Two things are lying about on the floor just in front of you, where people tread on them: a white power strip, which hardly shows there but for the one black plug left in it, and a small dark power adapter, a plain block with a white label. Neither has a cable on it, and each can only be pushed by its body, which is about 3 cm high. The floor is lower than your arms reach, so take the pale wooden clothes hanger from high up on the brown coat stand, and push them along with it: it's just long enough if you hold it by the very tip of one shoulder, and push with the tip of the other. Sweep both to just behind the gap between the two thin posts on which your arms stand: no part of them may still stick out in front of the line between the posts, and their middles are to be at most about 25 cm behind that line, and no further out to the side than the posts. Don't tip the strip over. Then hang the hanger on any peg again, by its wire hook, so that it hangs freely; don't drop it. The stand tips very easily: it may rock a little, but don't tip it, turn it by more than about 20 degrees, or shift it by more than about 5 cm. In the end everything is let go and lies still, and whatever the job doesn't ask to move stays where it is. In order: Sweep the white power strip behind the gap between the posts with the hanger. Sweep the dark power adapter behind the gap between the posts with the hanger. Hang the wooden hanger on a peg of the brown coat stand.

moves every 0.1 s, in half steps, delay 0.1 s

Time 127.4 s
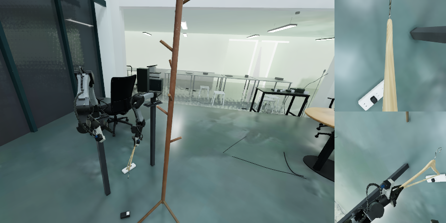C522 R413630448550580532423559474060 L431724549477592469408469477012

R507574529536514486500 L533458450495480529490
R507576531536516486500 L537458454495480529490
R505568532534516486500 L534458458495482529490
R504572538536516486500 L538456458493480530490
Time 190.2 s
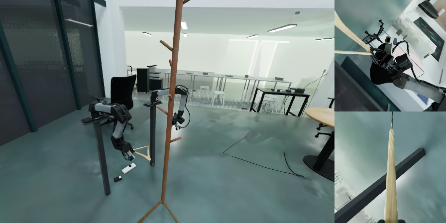C522 R437709508552568551430569480012 L513680577453532418547430446060

R509422452543534487490
R505420455544534485490
R503418457544532485490
R501416457544532485490
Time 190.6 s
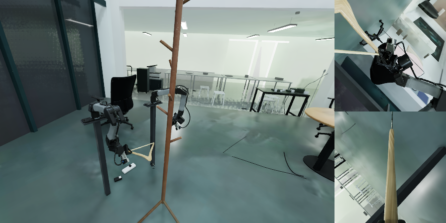C522 R434703499563561548428569507012 L513680577453532418547430446060

R502414461544530483490
R503416465542526483490
R506424475538520482490
R507428481534516483490
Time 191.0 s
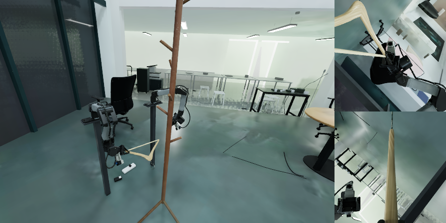C522 R431697492572554544432566531012 L513680577453532418547430446060

R508432487529512481490
R506434489527510481490
R510436488523508482490
R512438488521506480490
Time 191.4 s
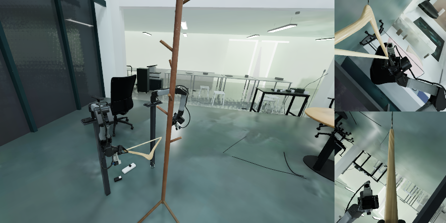C522 R429694490576549542435562544012 L513680577453532418547430446060

R515442490517502481490
R513444490517504481490
R511442490517504481490
R509442491517504481490
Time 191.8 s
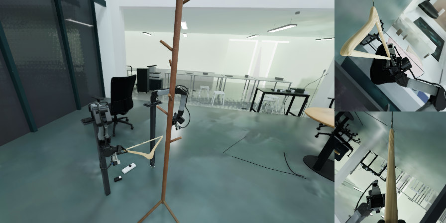C522 R428692488578547541438561550012 L513680577453532418547430446060

R511446492515502481490
R515450494511498482490
R516452497511498482490
R516454497509496482490
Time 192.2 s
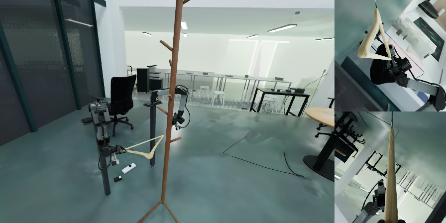C522 R428691488580545540439559553012 L513680577453532418547430446060

R516454497509496482490
R516454497507496481490
R514458498507496483490
R509470503506498487490
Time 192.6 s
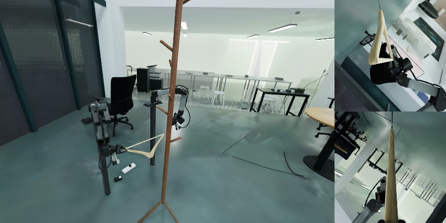C522 R429688487581542541441561553012 L513680577453532418547430446060

R503482508507498491490
R499492508505500495490
R499496504
hold
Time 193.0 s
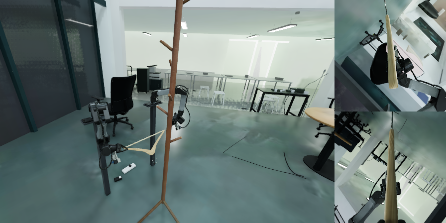C522 R430685487582537543443561555012 L513680577453532418547430446060

hold
R500504498
R500504500
R498504500
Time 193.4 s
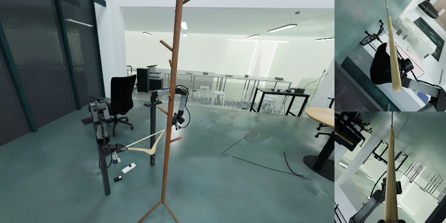C522 R430684487583537543444562555012 L513680577453532418547430446060

R498504500
R498504502
R498504502
R498504502
R498504502
R498504502
R498504502
R498504502
R498504502
R498504502 L493500493500500502482
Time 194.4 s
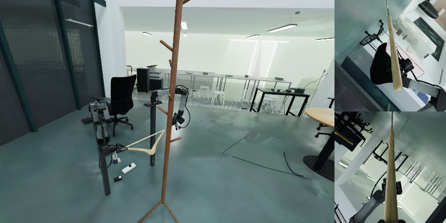C522 R430684487583537543444562555012 L513680577453532418547430446060

R498504502 L488500486500500502482
R498504502 L477500469502500502490
R498504502 L470498454
R498504502 L473496444502498498500
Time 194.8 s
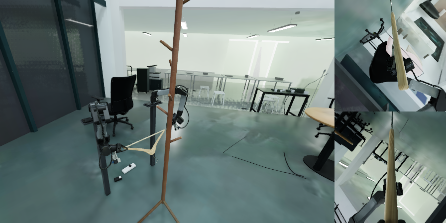C522 R430684487583537543444562555012 L509680576451533419549433444042

R498504502 L486494439499496494500
L498496439499494492500
L502498439497492492500
L505502441495492493500
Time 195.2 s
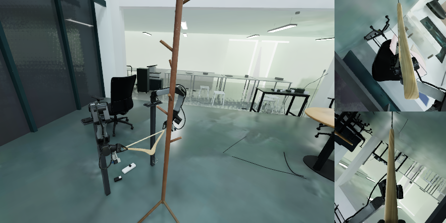C522 R430685487583537543444562555012 L501680569449535421549437440042

L507502444493492493500
L515500453491494491500
L515500457491494491500
L512500464491496493500
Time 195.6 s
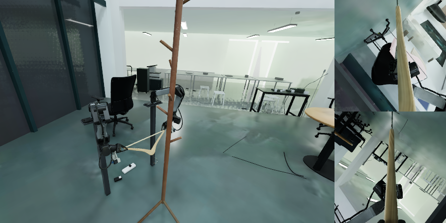C522 R430685487583537542444562555012 L499681563451537421549437440042

L503500469493498495500
L498502474493498497500
L495504479494498499500
L493506481
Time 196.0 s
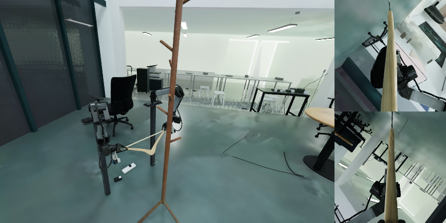C522 R430685487583537542444562555012 L500681559453537420548435441042

L491508481
L492506485
L494504489496500499488
L497502492496500499488
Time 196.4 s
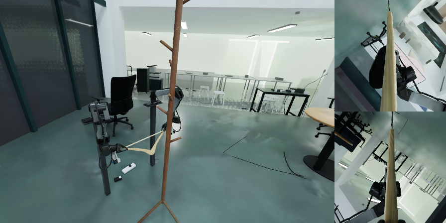C522 R430685487583537542444562555012 L499682557453536420549435442039

L497502496496500499493
L495502497
L495502497
L493502497
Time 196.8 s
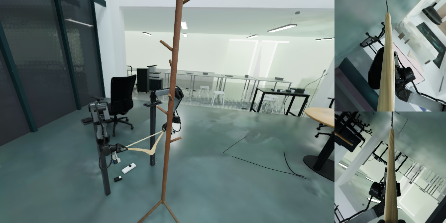C522 R430685487583537542444562555012 L499682557453536419549435442030

L496500499496502499470
L498498498496502501470
L500498500498500500488
L500496500498502500489
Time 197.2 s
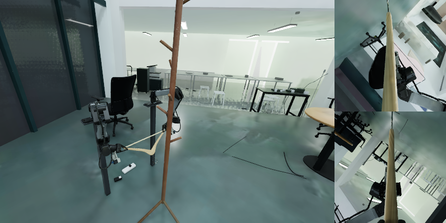C522 R430685487583537542444562555012 L498683557453536419549434443012

L500496500498502500489
hold
hold
hold
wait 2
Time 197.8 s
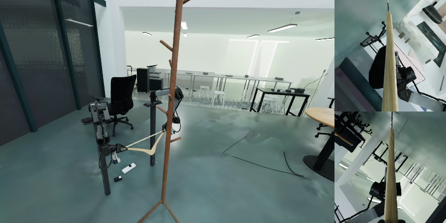C522 R430685487583537542444561556012 L498683556453536419549435442012

L500496498
L500496498
L500496498
L500496498
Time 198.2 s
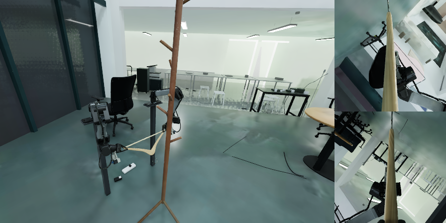C522 R430685487583537542444561555012 L498683557453536419549435442012

L500496498
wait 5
R502500498500498500540
R502500498500500500540
R500500498500500500538
R498502500498500502511 L504500497
R498502500500500502505 L506502497
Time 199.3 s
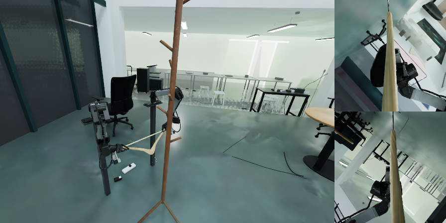C522 R430685487583536543444562555057 L497682557452535419547433443012

L506502499
L506502499
L506502499
L504502499
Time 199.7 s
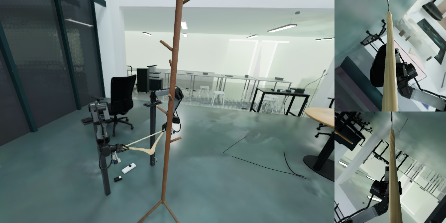C522 R430685487583536543444562555060 L498682557452535419548433443012

hold
R495500497
R491498495
R480492487
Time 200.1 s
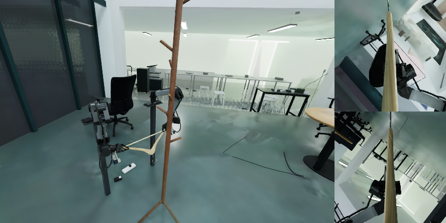C522 R430685488582536544444562555060 L498682556452535419548434443012

R473488480
R465480473
R465474469
R465474473495496497500
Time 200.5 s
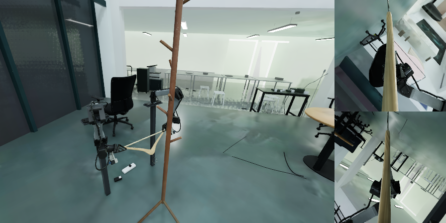C522 R425685485583537542444561556060 L498682556452535419548434443012

R464476479497494496500
R465480483497490494500 L500500498
R467482483497488494500 L500498498499500496490
R465484481497488492500 L496490485496506490490
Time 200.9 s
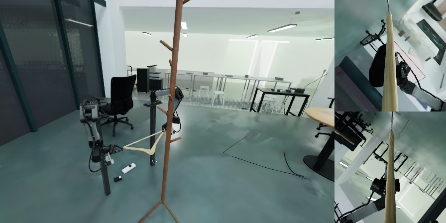C522 R420682480583536542445564554060 L498682556452535419549434443012

R463486486497486494500 L490482473495512483490
R453490487499490496500 L479468455492520473490
R448492490504492497500 L476456439486524464490
R439492483506502501500 L474454437484524460490
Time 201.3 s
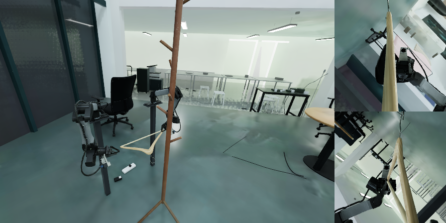C522 R416681471584535541448572546060 L495679553448536422541430441012

R435490474505510503500 L474456439483522458490
R444490479507512503500 L483468454486516464490
R443490473505516505500 L483468456486514466490
R441490463501518506500 L483468456486514464490
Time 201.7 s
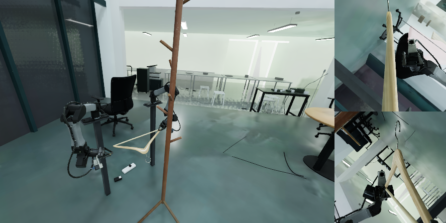C522 R406680464587535534452573549060 L488673545443539427522422441012

R441488461501518506500 L483466454484514462490
R432484454499522506500 L477458447479514459490
R429480450497522507500 L475456445479514457490
R440480455495520507500 L480462452480510461490
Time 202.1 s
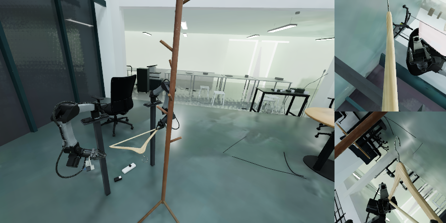C522 R397680458591536522458573554060 L482668540442543431506418444012

R450480463497514507500 L481454446477510457490
R461482472499510506500 L481448442472508452490
R475486484501506506500 L490456451475506459490
R484488490 L489446445471506456490
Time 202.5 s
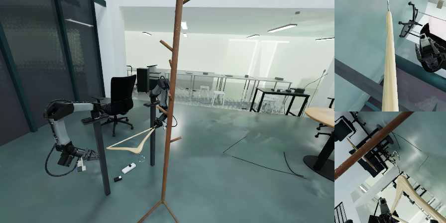C522 R389678453592538512462574556060 L475662534443547433489414449012

R491488491 L491442443468504452490
R493488493 L500452451473500460490
R495488493 L495440444467500457490
R495488493 L498432439464498453490
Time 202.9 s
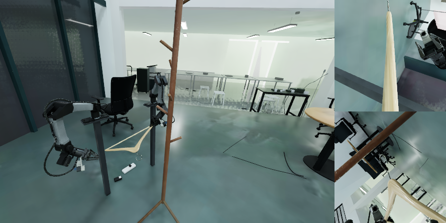C522 R388678452591539511462574555060 L470655529446549432474413458012

R495488495 L498418436459496448490
R496492499 L497404428455496444490
R498498502 L509424440461494456490
L515424441461490456490
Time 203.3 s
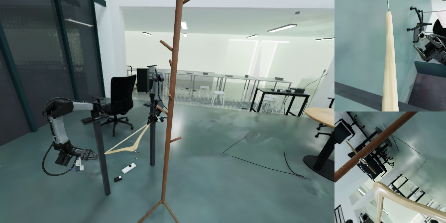C522 R388677451591540511461573555060 L466646523452550428457415470012

L515420443461488456490
L516426449463488461490
L511406444459490460490
L513400443455488459490
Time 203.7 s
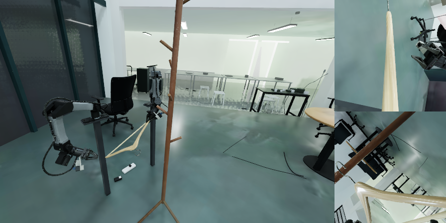C522 R387677451591540512461572557060 L465640519460549422445419478012

L516410449460486462490
L516398447455486461490
L518388445453484459490
L518394449456484463490
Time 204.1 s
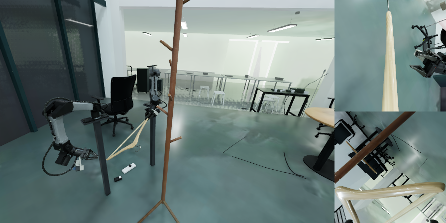C522 R387677451591540512461573557060 L463632515466545417435425485012

L516380447452484463490
L518370445449482461490
L518376447452482465490
L518360447448482464490
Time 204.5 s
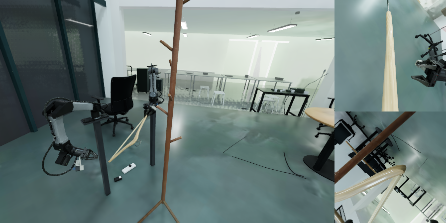C522 R387677451591540512461573556060 L462624512473541413426434492012

L518350449445480462490
L519358452448482466490
L517348455446480466490
L516344459444478466490
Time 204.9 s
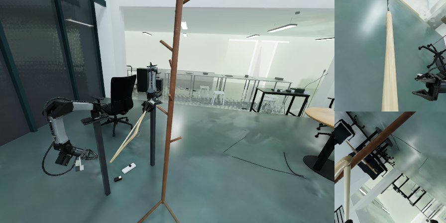C522 R387677451591540512461573556060 L461613508480533408418443498012

L517350465447478470490
L515340467444478468490
L522360472450480476490
L520348475448478476490
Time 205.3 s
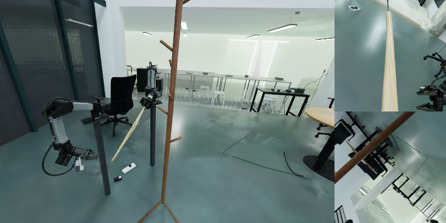C522 R387677451591540512461573556060 L459604506485525404411454502012

L519352479450478478490
L515334481445476474490
L518350483450480480490
L518342487448478478490
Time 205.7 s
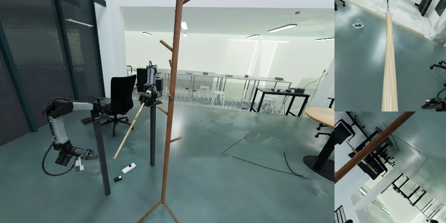C522 R387677451591540512461573556060 L459595504490517402407463504012

L521348491448476480490
L520336497446474478490
L518350497449478484490
L521334503447476482490
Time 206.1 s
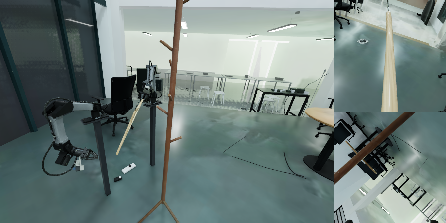C522 R387677451591540512461573556060 L458586503494509401404473504012

L523356502451478487490
L521356505453476487490
L522344511449474484490
L522356511453476487490
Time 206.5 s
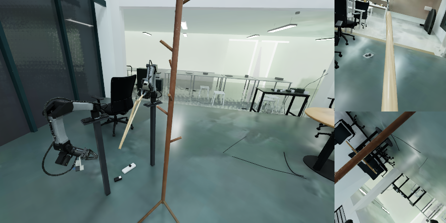C522 R387677451591540512461573556060 L458578503497501400402481502012

L525338516447474486490
L525356516452478491490
L525356518452476491490
L526344526449474488490
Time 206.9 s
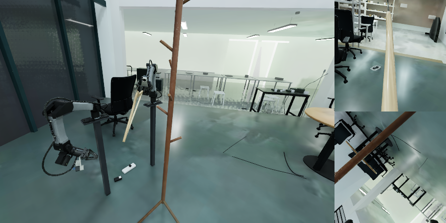C522 R387677451591540511461573556060 L458570503501493400401488500012

L524358525454476491490
L527340532450472490490
L527358528454476493490
L527360530454476493490
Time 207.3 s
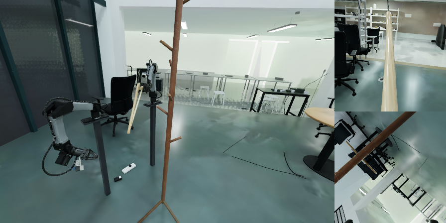C522 R387677451591540511461573556060 L459562504505485401400495496012

L536354537452474491490
L541352542452472491490
L537362541455474495490
L539362542455474497490
